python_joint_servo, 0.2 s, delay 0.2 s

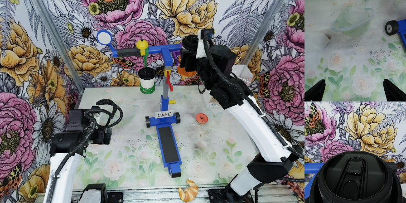R joints 35 95 119 -26 27 2, 423 -102 525, 99 14 -3, 14 -99 -2, 80. L joints 2 54 66 -67 5 8, 234 296 236, 57 -8 -82, -14 -99 0, 94. Camera -109 72 860, 64 -2 -77, -3 -100 0
right.servo_j([0.611, 1.651, 2.075, -0.459, 0.478, 0.027])
right.gripper.move(0.080)
left.servo_j([0.028, 0.950, 1.146, -1.164, 0.088, 0.133])
left.gripper.move(0.094)

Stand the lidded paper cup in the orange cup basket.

right.servo_j([0.607, 1.659, 2.040, -0.486, 0.473, 0.045])
right.gripper.move(0.078)
